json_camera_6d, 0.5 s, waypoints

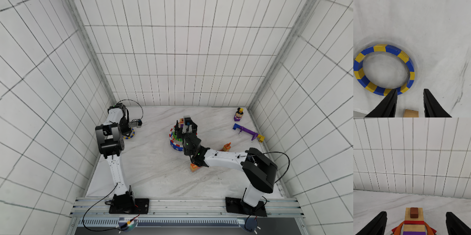R 43 24 801, -11 -76 64, 99 -7 8, 73. L -342 115 1000, -1 64 77, 42 70 -58, 31. Camera 893, 0 -65 -76
{"right": {"position": [0.043, 0.024, 0.801], "rotation": [0.015, -0.646, -0.763, 0.994, -0.072, 0.081], "gripper": 0.073}, "left": {"position": [-0.342, 0.115, 1.000], "rotation": [0.905, -0.321, 0.278, 0.424, 0.697, -0.578], "gripper": 0.031}}

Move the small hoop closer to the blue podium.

{"right": {"position": [0.043, 0.024, 0.801], "rotation": [0.015, -0.646, -0.763, 0.994, -0.072, 0.081], "gripper": 0.073}, "left": {"position": [-0.343, 0.126, 1.012], "rotation": [0.901, -0.328, 0.283, 0.433, 0.686, -0.585], "gripper": 0.030}}
